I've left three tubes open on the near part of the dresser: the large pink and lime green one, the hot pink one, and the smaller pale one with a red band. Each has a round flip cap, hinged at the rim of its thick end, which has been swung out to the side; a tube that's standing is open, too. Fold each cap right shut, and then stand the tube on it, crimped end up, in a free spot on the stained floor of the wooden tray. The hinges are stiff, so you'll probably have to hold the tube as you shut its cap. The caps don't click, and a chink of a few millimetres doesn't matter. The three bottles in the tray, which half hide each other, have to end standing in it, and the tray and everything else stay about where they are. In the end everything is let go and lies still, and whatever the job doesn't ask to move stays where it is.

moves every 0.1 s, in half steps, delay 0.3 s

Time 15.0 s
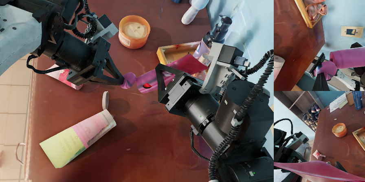C560 R535620328457530585577561518054 L514637329584553487551415487000

R496526493490496500490 L554460487495506472500
R498530492489496499490 L542460487496506476500
R498530492489498499490 L540460486497506478500
R500530494489498497490 L539460484497508480500
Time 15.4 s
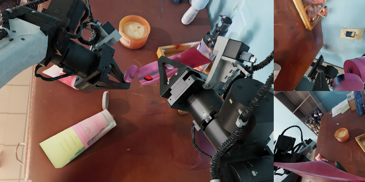C560 R535615329456525586576562521054 L518640329587547487546412490000

R501530496489500497490 L544462479497510480500
R501528496491500498490 L544462477497510480500
R501526498491500498490 L540462478497510480500
R501524498491500498490 L534458481500510482500
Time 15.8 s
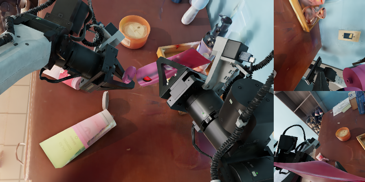C560 R534616329455525586575562521054 L520641329589545488544411491000

R501522498493500498490 L531454484500510482500
R501520498493500498490 L529454485501510481500
R501520498493500498490 L529454485501510481500
R501520498493500498490 L529452485501510481500
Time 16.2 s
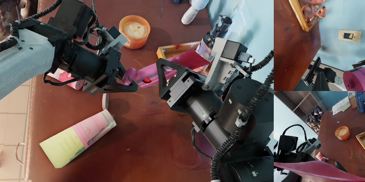C560 R534616328455526585576562521054 L521642329589544488544410492000

R500518498 L527452485502510483500
R498520499494498500490 L525456484502512483500
R495520497494498500490 L520456483502512483500
R495520497494498500490 L518458483504512484500
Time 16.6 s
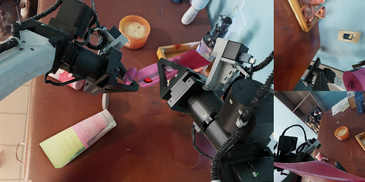C560 R535616328456526586576562520054 L522642329589544488543410493000

R495518497494496500490 L517460485504510484500
R494518500493496498490 L516464488503508487500
R494520500493496498490 L514466488503508489500
R494522500491496498490 L511468487503508489500
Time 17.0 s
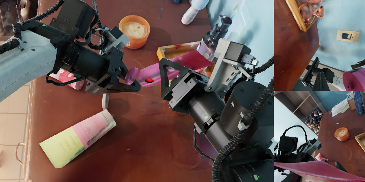C560 R535616328456525587576562521054 L523641329590542487542409493000

R496524499491496498490 L510470489504508491500
R496528499491498496490 L508474490504506491500
R500530500488500495490 L505476495502504493500
R502538501486502493490 L499484496
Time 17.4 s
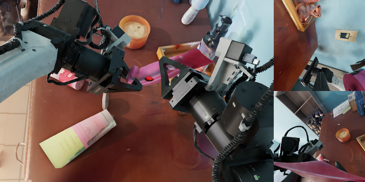C560 R535614328455522587575562523054 L524640328591540486540408493000

R507542502485504491490 L495488503
R512542505485508489490 L488494509
R518542508487512489490 L482508517501492506500
R521542509486512487490 L482512517502492508500
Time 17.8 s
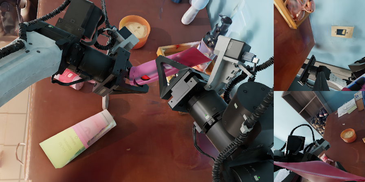C560 R532612327449520584571565528054 L528636325592535481533406490000

R521542509486512487490 L483512515502492508500
R518540508487510489490 L488514511502494508500
R512532505490506492490 L494516508500496508500
R504524501493502496490 L497516503500498506500
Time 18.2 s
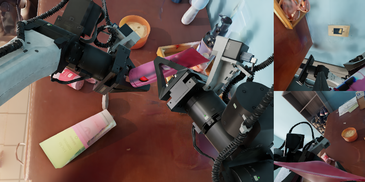C560 R533614327452521585573563526054 L526635326592534482533406490000

R502518500493500498490 L499512502
R500512498 L499508504
R498508499 L501506504
R495506497 L501504504
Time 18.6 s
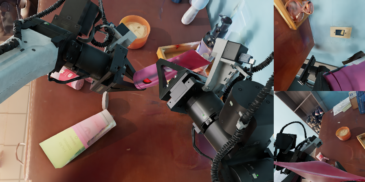C560 R534616328455526586576562521054 L525636326591537484536407491000

R498504499 L501502504
R498504499 L501502504
R498504499 L501502504
R498504499 L501502504
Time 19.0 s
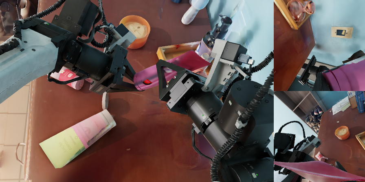C560 R535617328456527586576562520054 L525636327591538484537407490000

R498504499 L501502504
R498502499 L501502504
R495502497
R495502497
R496502499
hold
R503506512490506502504 L474508511498498500500
R508510523480514503500 L445516518497498503500
R512508530476518504500 L432518517495498505500
R515498537474526504500 L441530519485492516540
R517476543479532505500 L458552514470488530540
R523416567500540508500 L462598512452478549540
R516358574530536511500 L465618500448478550540
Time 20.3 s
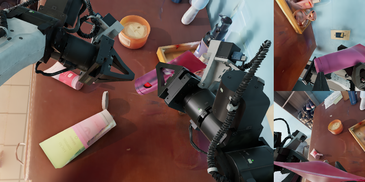C560 R536633329461552577580561499054 L517630334593534489532407483015

R511352567545526514500 L467626490450480547533
R503360555549518515500 L467616483455482542513
R499362554549514515500 L468608485460484539500
R497360556551512514500 L470606487462486538500
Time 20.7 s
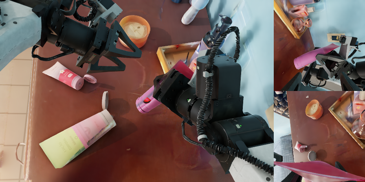C560 R539640330472568568581554478054 L517629337592537490536408486073

R496358557553510514500 L470604487462486538500
R493362555553508514500 L472596486467486535500
R499388562538518511500 L467586500467480541500
R507418568520526505500 L461574516468476545500
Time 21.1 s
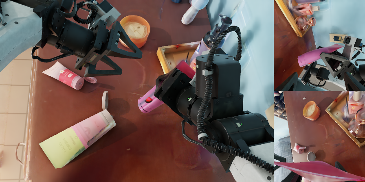C560 R540639330475569568580554475054 L517632337591540489539408492079

R514452575502534501500 L461564534471472548500
R521494569486540495500 L457552544475470549500
R527520557479542491500 L455544544478468551500
R531524550478544487500 L452542539478468551500
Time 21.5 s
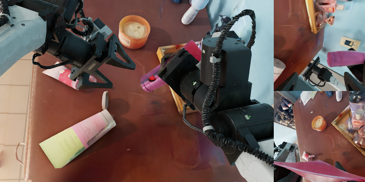C560 R540626338482562577576558472054 L513645337584553488555417513079

R533522550480544486500 L448544538476466553500
R533522550483544482500 L442546533476464553500
R534526545482544478500 L438544532476464553500
R533528541483544473500 L433542529478464553500
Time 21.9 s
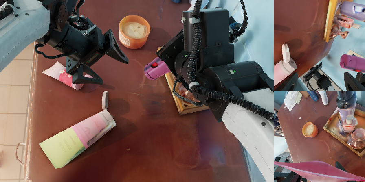C560 R543629345500574568572547449055 L508649343573568492566432530079

R535530541485546471500 L431540527479464555500
R536528536487544466500 L425538523480462554500
R535530535487542462500 L423536521481462556500
R535528533489540457500 L420534518481462556500
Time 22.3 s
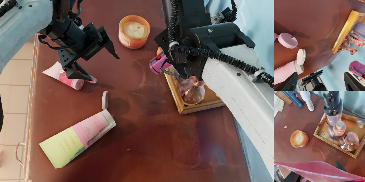C560 R546632350519579558566534433055 L502654348561579495572448546079

R535528533490538453500 L418530518483462556500
R536532538493536448500 L413528513483462558500
R536534547495532446500 L410526510483462558500
R541538556497524453500 L407522507486462559500
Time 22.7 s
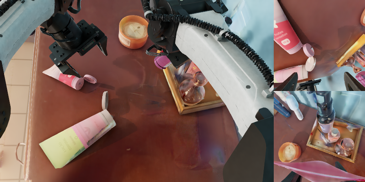C560 R548636357544577546555517418055 L493658352543590496570469564079

R544540559497518462500 L408518502487464557500
R542530543497512472500 L421512497489472548500
R541526541499508480500 L441506494493482537500
R546526536498506484500 L455504493497490528500
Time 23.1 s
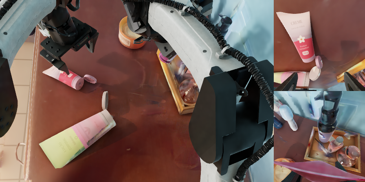C560 R550640365561569538547507412055 L486661355527596496564485576079

R545528540499504486500 L465502492497494521500
R539532540497502486500 L469502493499496519500
R529530534497500488500 L472502495499498519500
R526530529497500488500 L472502495498500517500
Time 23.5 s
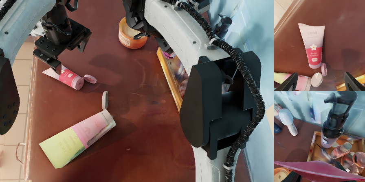C560 R553643371566566536544505411055 L481662355517598495557494582079

R525528527500500490500 L476500494498500515500
R527530526500502490500 L483500496499500511500
R531534525500502490500 L489500499500500508500
R531536525500502490500 L495498503
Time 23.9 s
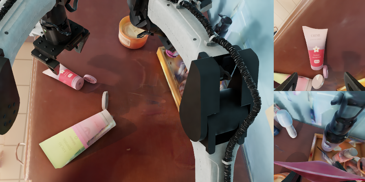C560 R554645373566565536545503411055 L479662354513599495557497582079

R531536523498500490500
R528536520498500490500
R524536515495500489500 L502504500
R521538509493502489500 L503504497
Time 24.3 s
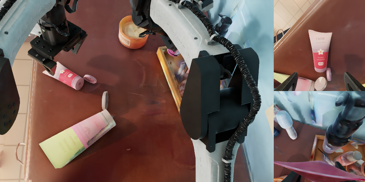C560 R556645375566565537545505411055 L477661354509600495557499582079

R520538507493502489500 L504504499
R520538507493502489500 L504504499
R520534507495502489500 L504504499
R520528505496502491500
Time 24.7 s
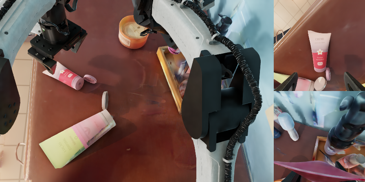C560 R556646376566565537545505411055 L477661354508600495557499582079

R515518502496502493500
R508508500
hold
hold
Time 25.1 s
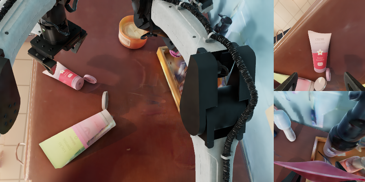C560 R558649377569563535544502410055 L477662354508600495557500582079

hold
hold
hold
R500512500496498501500
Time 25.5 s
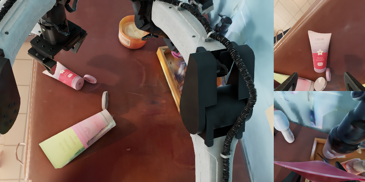C560 R559650377570562535544501410055 L477662354508600495557500582079

R502524500494498500500
R502522501
R502528501
R503530503
R503530503
R501524506
R501522504
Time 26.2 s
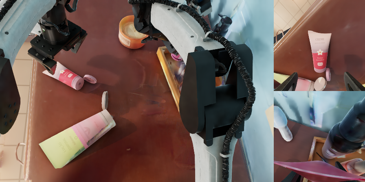C560 R559653377570562534545498411055 L477662354508600495557500582079

R501522504
R500524502
R500524502
R499522502
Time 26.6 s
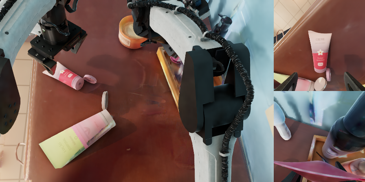C560 R559656377570562534545498411055 L477662354508599494557500582079

R500516502
R500510502
R500508502
R500508502
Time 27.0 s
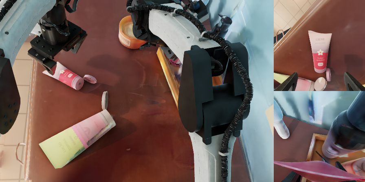C560 R559658377570562534545498411055 L477662354508599494557500582079

R500508502
R500506502
R500506500
R500506500
R500506502
R500506500
R500506500
R500506500
R500506500
R500504500
R500504500
R500506500498500500522
R498504500498500500522
R498502500500500502514
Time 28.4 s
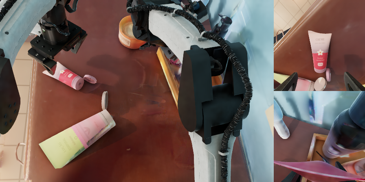C560 R559659377570562534545498411055 L477662354508599494557500582079

R494488501
R494482501
R494482501
R485464489 L500518500494502491500
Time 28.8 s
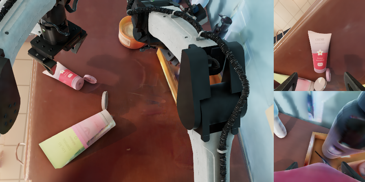C560 R560662377571563533544497410075 L477662354508600494557500582079

R475448475 L501540498485502483500
R464430464 L503558497479502472500
R452414456 L502566500475504467500
R442412450504500509500 L504558501478504462500
R445416446505502519500 L510546500482504459500
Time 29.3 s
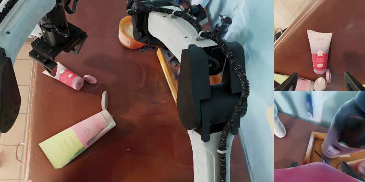C560 R559660376571563532544496410075 L477667353513598489556502583079

R460440446506502533494 L513518495488504468500
R470460452507504544494 L514496497494504477500
R472478455506502550488 L513492495497506486500
R468494463507500554488 L511492493498506490500
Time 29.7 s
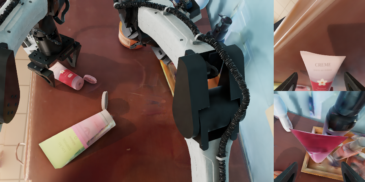C560 R550652371565568534545502411073 L476678354528593479555502584079

R459500469508496558488 L507492494499504494500
R459496475511496559488 L506492492497504495500
R458488481515496560488 L504492493
R454486482515494560488 L502492493
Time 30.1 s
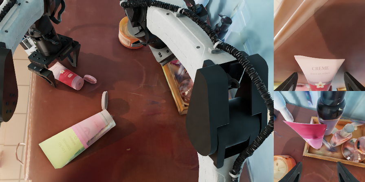C560 R546651364548580535544513411057 L477678354532592478556500583079

R451486485517492560488 L500494492
R450484488517490562488 L500498492
R450482490519488561488 L499500494
R451478492519486561488
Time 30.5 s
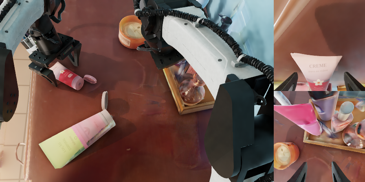C560 R542651359525589538540526412038 L478677354533592478557499582079

R451476492523482560488
R451474494525480560488
R453472493527476557489
R454466499529476551492
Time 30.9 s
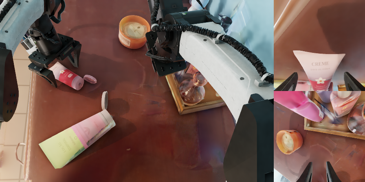C560 R538652355499590543534540415020 L478677353533591477557500582079

R460464504527478543494
R464462503527478535495
R467460502526478531500
R470462495526478529500
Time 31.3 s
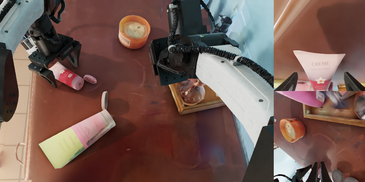C560 R535653352479586547529551419003 L478677353533591477557500582079

R472460495526478529500
R477462499524482523504
R480464503520486516500
R483466506519490510500
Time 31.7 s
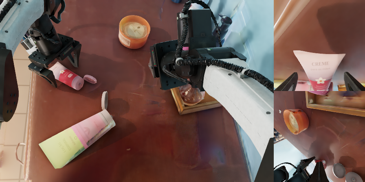C560 R532652350464578550526561425000 L478677353533591477557500582079

R485468506516490508500
R488472503514492507500
R488472503514492505500
R492476502511494503500
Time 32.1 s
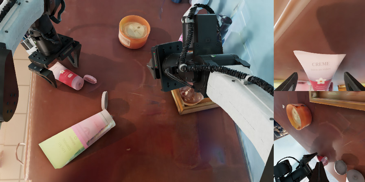C560 R531651351459575552525564427000 L478677353533591476557500582079

R495484503507496502500
R496496501
hold
R502504500
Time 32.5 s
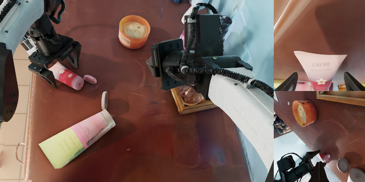C560 R530648351456571555525569432000 L478677353533591476557501582079

hold
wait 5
R500502500500500500490 L500498502502500500490
L500498502502500500490
L500498502502500500481
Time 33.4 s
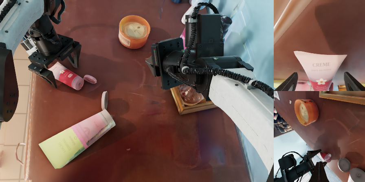C560 R530648351455570555526569432000 L478677353533591476557501582079

L500494506504500499481
L500494506504500499481
L501494506504500499481
L501494506504500499481
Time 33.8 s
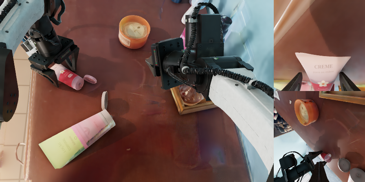C560 R530648351455570555526569432000 L478678352533591475557502582054

L501494506504500499481
L501496506502500500490
L501496504502500500490
L499466504509500510490
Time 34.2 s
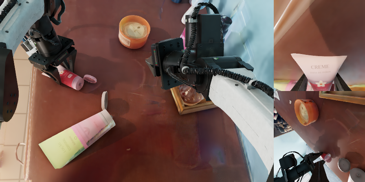C560 R530648351455571555526569432000 L478678352533591475557501582044

L500436506515500521490
L498420507519500526490
L507404519532504523490
L518400524540510519490
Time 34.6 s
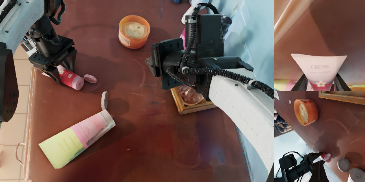C560 R530648351455571555526569432000 L477677353532592476556502583044

L529426534546516509490
L534458545548520501490
L538484552548522494490
L542492562553528491490
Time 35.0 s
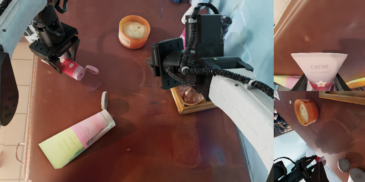C560 R530648351455570555526569432000 L479666356525596489559494581044

L547480565559530488490
L556462567565532486490
L560448566566534484490
L563442565567536481490
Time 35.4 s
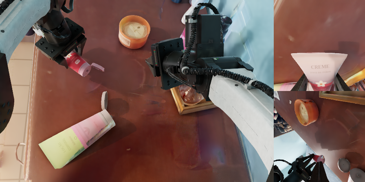C560 R530648351455570555526569432000 L483667359527596503566479572044

L566440558567536481490
L564438552567536481490
L565432546570536483490
L566424543572536482490
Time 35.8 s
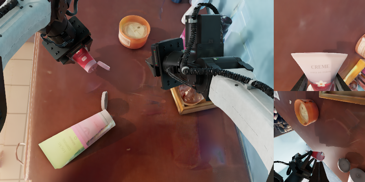C560 R530648351455570555526569432000 L488665364534592521572460556044

R493496489503490512500 L565416538572536484490
R488490478506480525500 L564410536574536484490
R480484468511472534500 L563406528574536484490
R470468468516468539500 L559404522575534486490
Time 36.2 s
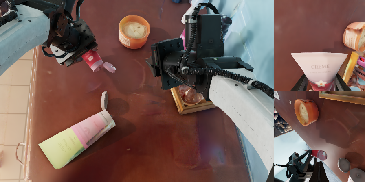C560 R530648351454570555525569433000 L493664366542584535576446536044

R466456480518472533500 L551412524563528487490
R464462497518480522500 L545414524555524488490
R467474506514486515500 L541418523549520490490
R469484510511490510500 L537426516545518491490
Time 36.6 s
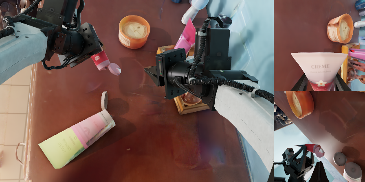C560 R529650346440563550522572434000 L497660365550574545577438516044

R473492509506492509500 L534428512541516492490
R473502507501494506500 L534430512539516490490
R470512505500494506500 L532432511537514491490
R470516505498496507500 L532432511537514491490
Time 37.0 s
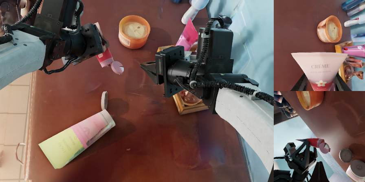C560 R526647348433554551520579442000 L500657366554567551576436503044

R474516504498496507500 L531432509535514491490
R478512503495498505500 L532434511533512492490
R482508500495498505500 L530436513529512493490
R485506499495498503500 L528438514527510493490
